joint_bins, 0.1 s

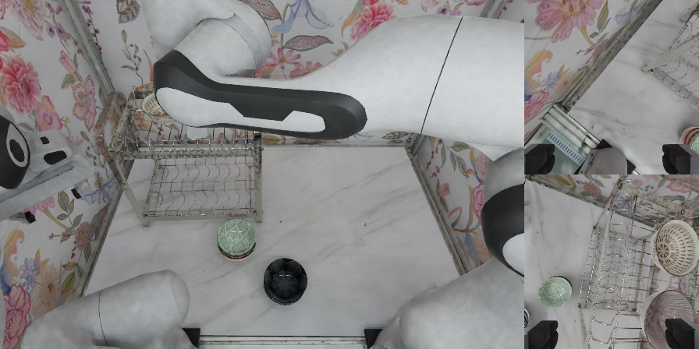R joints 14 2 44 -97 -13 112 2, 365 195 501, 29 11 -95, 93 22 30, 76. L joints 23 -58 12 -157 10 99 33, 201 470 386, 0 0 -100, 64 -77 0, 78. Camera -129 54 880, 64 0 -77, 0 -100 0

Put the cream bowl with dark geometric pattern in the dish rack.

128 128 128 128 128 128 128 255 128 128 128 128 128 128 128 255
